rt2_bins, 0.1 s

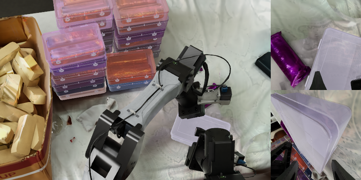R 248 -223 48, 77 -5 -64, -57 41 -71, 61. L 321 -258 62, -14 -47 -87, -96 26 1, 0. Camera -95 32 929, 52 -12 -84, -22 -98 0

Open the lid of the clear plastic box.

0 128 127 128 128 128 128 89 128 128 128 128 128 128 255
